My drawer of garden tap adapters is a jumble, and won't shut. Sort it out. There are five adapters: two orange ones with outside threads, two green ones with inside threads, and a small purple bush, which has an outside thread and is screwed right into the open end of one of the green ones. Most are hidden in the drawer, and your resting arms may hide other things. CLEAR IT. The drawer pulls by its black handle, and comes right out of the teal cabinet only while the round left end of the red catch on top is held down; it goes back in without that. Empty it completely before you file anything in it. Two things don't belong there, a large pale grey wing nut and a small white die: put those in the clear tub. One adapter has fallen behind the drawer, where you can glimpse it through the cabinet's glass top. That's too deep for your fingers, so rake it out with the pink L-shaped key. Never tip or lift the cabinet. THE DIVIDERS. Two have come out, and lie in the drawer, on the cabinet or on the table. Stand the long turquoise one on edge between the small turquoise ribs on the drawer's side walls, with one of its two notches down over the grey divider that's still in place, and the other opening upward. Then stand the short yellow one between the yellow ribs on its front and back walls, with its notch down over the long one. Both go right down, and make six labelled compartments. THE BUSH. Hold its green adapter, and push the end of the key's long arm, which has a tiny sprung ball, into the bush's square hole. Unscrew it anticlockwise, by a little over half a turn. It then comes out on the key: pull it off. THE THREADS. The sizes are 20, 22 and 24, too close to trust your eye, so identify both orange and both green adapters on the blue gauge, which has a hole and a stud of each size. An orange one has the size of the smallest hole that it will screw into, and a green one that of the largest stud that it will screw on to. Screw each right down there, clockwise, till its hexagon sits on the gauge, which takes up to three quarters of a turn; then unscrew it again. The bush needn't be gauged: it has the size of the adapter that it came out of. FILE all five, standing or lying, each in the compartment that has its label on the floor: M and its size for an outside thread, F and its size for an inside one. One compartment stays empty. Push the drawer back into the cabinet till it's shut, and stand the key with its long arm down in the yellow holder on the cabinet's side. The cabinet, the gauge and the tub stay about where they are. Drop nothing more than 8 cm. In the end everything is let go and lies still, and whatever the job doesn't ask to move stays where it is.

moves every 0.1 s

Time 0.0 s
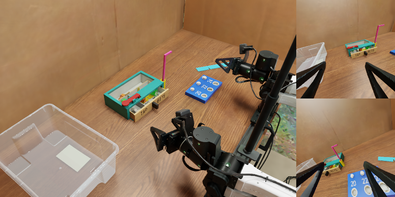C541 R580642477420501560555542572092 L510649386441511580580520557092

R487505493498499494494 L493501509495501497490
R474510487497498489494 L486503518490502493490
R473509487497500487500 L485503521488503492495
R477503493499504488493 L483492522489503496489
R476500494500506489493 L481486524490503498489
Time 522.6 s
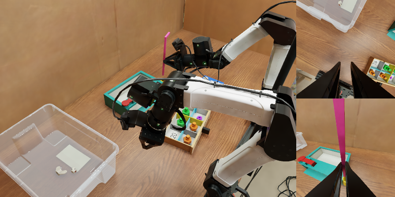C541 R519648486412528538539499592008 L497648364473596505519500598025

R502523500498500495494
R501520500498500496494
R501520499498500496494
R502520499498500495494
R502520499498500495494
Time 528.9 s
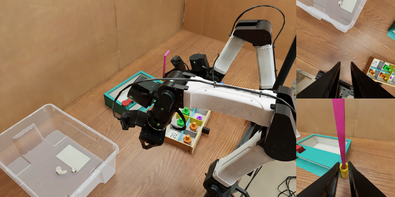C541 R520672486414534537540499592033 L497648364473596505519500598025

R497496501501500501524
R493485503502500504500
R493484503502500504500
R493484504502500504500
R493485503502500504500
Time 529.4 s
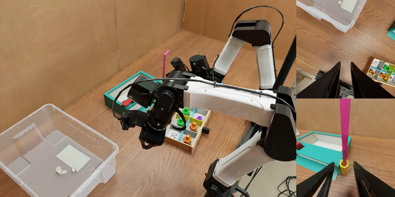C541 R520673486414535537539499592045 L497648364473596505519500598025

R494487502502500504500
R496490502501500503500
R498492502
R498492501
R499494500
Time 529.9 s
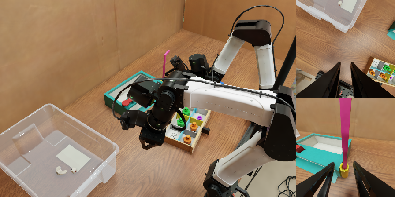C541 R519671487413533538539499592045 L497648364473596505519500598025

R499495500
R499498500
hold
hold
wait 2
R513493495
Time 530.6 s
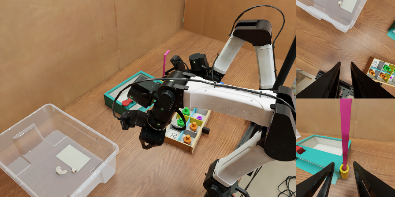C541 R519670487413532538539499592045 L497648364473596505519500598025

R525486490
R536484484
R532496486499500496500
R530509478497501492500
R530516470495501489500
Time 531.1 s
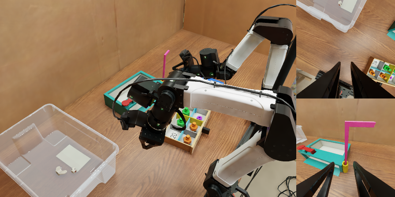C541 R528661481412530537539499592045 L497648364473596505519500598025

R532516463495501488500
R530514463495503488500
R528516464495505487500
R527518464495506486500
R522516479496506490500
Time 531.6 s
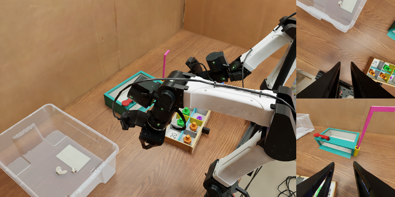C541 R536662463416545532535500594045 L497648364473596505519500598025

R523514480497507490500
R526516475496507487500
R526513467496506487500
R517504481497507494500
R513498482497508495500
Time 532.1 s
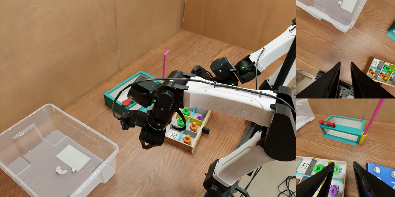C541 R545666450425560530537500593045 L497648364473596505519500598025

R515499477497507492500
R517499469497506491500
R510497480498507496500
R510497481497508496500
R515499477497508493500
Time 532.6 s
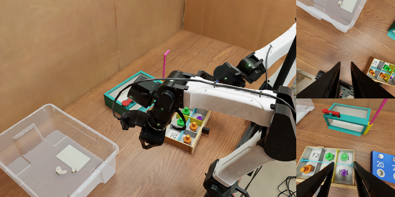C541 R551665437434570527538500593045 L497648364473596505519500598025

R517500468497507491500
R510499479498507495500
R510502479498508495496
R515505476498507492500
R517506467498506490500
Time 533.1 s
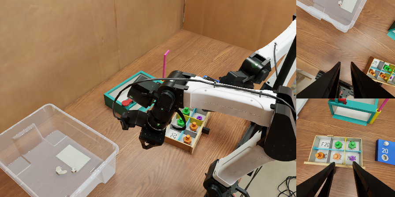C541 R557664424444580524539500592042 L497648364473596505519500598025

R510504478498506494500
R509511479498506494500
R512517480499506491500
R514521477499504490500
R513520480498504491500
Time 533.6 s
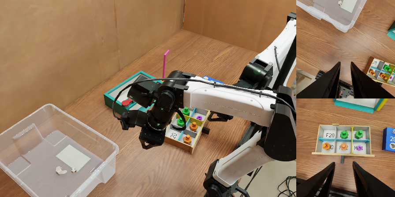C541 R561667413452585521543501590042 L497648364473596505519500598025

R509514489499503494500
R505516496501503495500
R503518500502502496500
R503520501503501496500
R503519502503500496500
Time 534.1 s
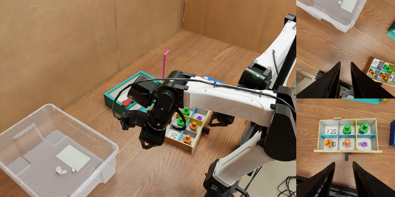C541 R561670409455587519545504589042 L497648364473596505519500598025

R505521505505500495500
R506523507505500495500
R507524508505500495500
R508524509506500495500
R509523510506500494500
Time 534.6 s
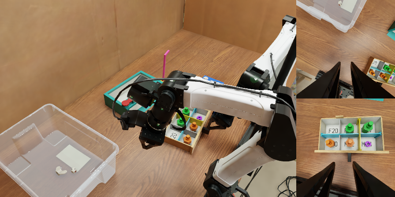C541 R559673408454587517545506589042 L497648364473596505519500598025

R510520511506500494500
R510518511506500495500
R510517511506500495500
R509516511506500495500
R509516511506500495500
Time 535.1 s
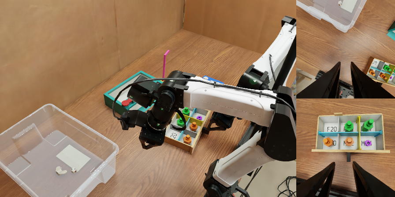C541 R560674408456588518545505589042 L497648364473596505519500598025

R507513508506500496500
R504507506504500498500
R502502504
R501500504
R500500503
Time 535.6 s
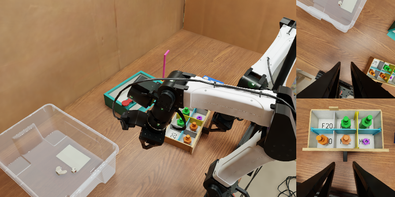C541 R562678410459589521545500589042 L497648364473596505519500598025

R500499502
hold
hold
hold
hold
R498506501500500500495
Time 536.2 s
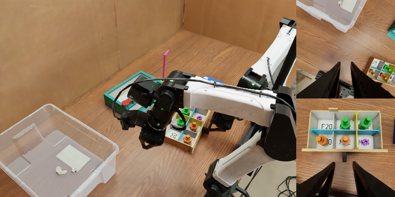C541 R562678410458588522545499589041 L497648364473596505519500598025

R497512502500501500495
R497516502
R497516503
R496514503
R496514504
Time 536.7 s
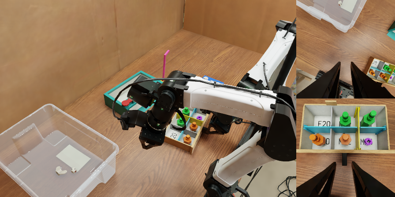C541 R561683411458588522545499589037 L497648364473596505519500598025

R497510503
R497509503
R496508502
R497509502
R498510502
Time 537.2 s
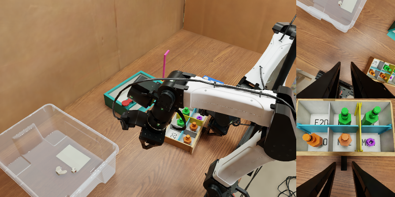C541 R560686411459588523545498589037 L497648364473596505519500598025

R497510502
R497510502
R498507502
R498504501
R498502501
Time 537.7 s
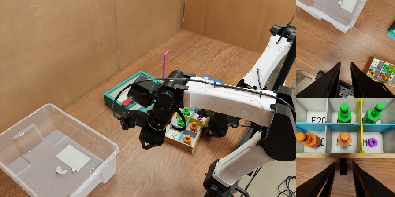C541 R559689412459588523545498589037 L497648364473596505519500598025

R498502500
R498502500
R498502500
hold
hold
hold
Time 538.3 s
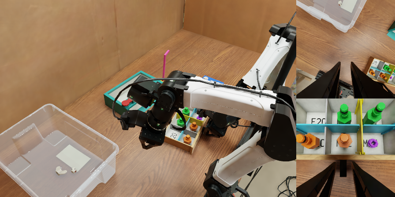C541 R559689412458588523546498589037 L497648364473596505519500598025

hold
R501501499499500500463
R501501499499500500463
R501500499500500499488
R501500499500499499489
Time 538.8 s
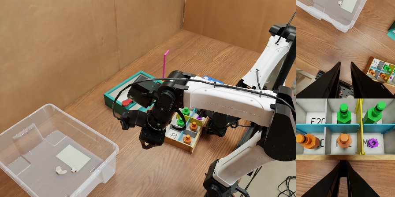C541 R559689412458588523546499589012 L497648364473596505519500598025

R501500499500499499489
R500500499500499499489
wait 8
R493495499
R487491499500500500490
R481492501500503501490
R478494505500505502490
R476495509501507503490
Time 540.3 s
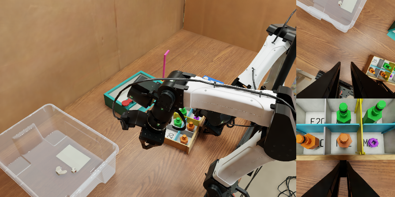C541 R555688412461589522547499588012 L497648364473596505519500598025

R476494511502508503490
R475494513502509504490
R475494514502510504490
R475494516503510504490
R475494516503510504490
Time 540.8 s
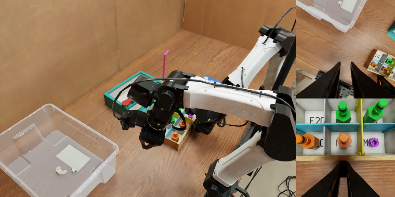C541 R548689415463590524553499585012 L497648364473596505519500598025

R476494518503510504490
R477494519504510505490
R477494519504510505490
R478494520504509504490
R478495522504509504490
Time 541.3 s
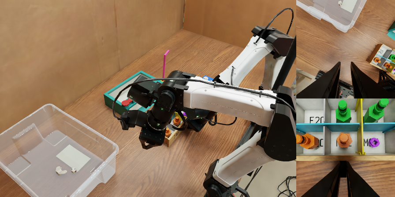C541 R541689419465590526559500581012 L497648364473596505519500598025

R478495523505508504490
R479496523505507504490
R480497524505506504490
R481497524505505504490
R483498523505504504490
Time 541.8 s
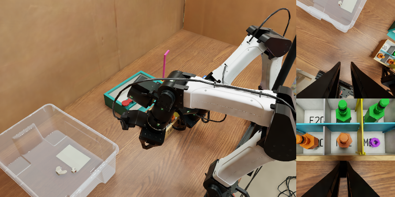C541 R535689424466590527562500579012 L497648364473596505519500598025

R484498522505504504490
R487498519505505503490
R487498518505505503490
R487498518505505504490
R487498519505505504490
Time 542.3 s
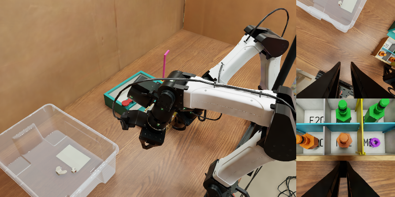C541 R532689427466590527561500579012 L497648364473596505519500598025

R487499519505505504490
R487499519505506503490
R489499517505506503490
R491499516505506504490
R500500500500500500490
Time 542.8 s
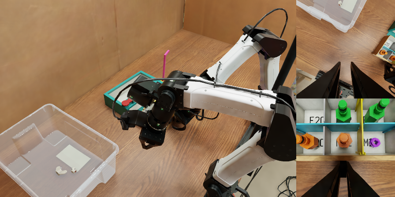C541 R530689428466590527561500579012 L497648364473596505519500598025

R500500500
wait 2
R502497501501500502490
R504494502502501503490
R504494503502502503490
R502493504503503503490
R500493505503504503490
R498493506502506503490
R496494509502506503490
R493495511502506504490
R491495512502506504490
R490495514503506503490
R490495514503506503490
